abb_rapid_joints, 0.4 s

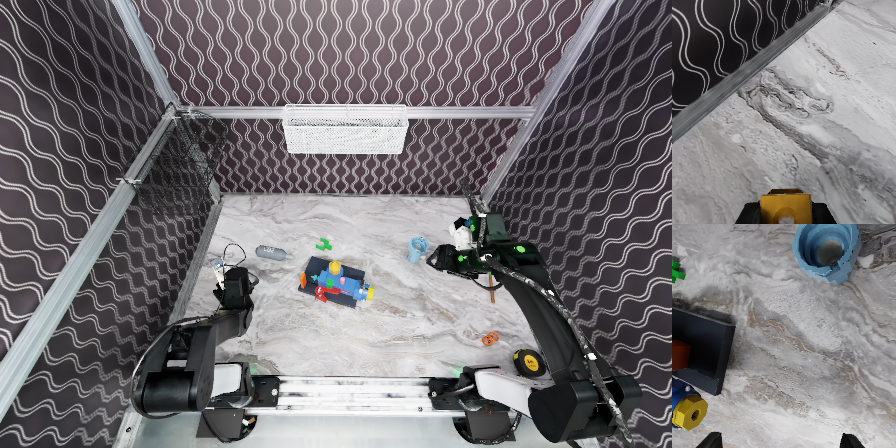R joints 5 71 69 -61 -16 17, 284 -230 220, 42 32 -85, -6 -92 -38, 55. L joints 2 77 15 28 -30 -21, 307 398 78, 70 53 -47, 62 -79 2, 24. Camera -104 45 890, 62 1 -79, 1 -100 0
T_ROB_R: MoveAbsJ [5.5,70.7,68.9,-60.6,-16.1,17.3], vmax, fine, tool0;
T_ROB_R: g_MoveTo 55.0;
T_ROB_L: MoveAbsJ [2.0,76.8,14.9,28.4,-30.0,-20.7], vmax, fine, tool0;
T_ROB_L: g_MoveTo 23.8;

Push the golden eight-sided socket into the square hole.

T_ROB_R: g_MoveTo 56.2;
T_ROB_L: MoveAbsJ [2.6,70.6,24.7,-0.7,-23.1,-10.6], vmax, fine, tool0;
T_ROB_L: g_MoveTo 0.0;
